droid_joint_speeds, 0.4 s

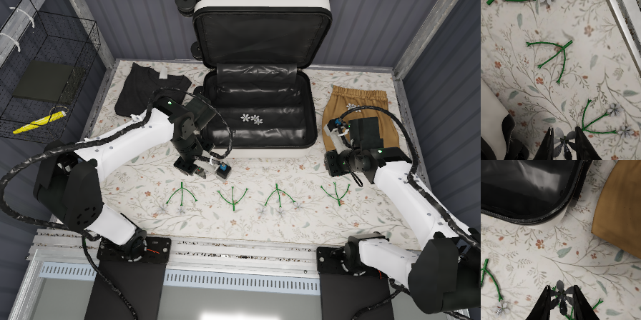R joints 10 66 41 -37 -7 -10, 267 -240 114, 46 20 -87, 37 -93 -2, 22. L joints -33 88 66 -66 16 86, 201 119 125, -12 -26 -96, -87 49 -2, 22. Camera -144 1 862, 47 2 -88, 6 -100 0

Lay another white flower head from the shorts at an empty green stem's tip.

[0.04, -0.08, -0.35, 0.31, -0.04, -0.11, 0.80, -0.03, -0.09, -0.42, 0.25, 0.03, 0.13, 0.80]
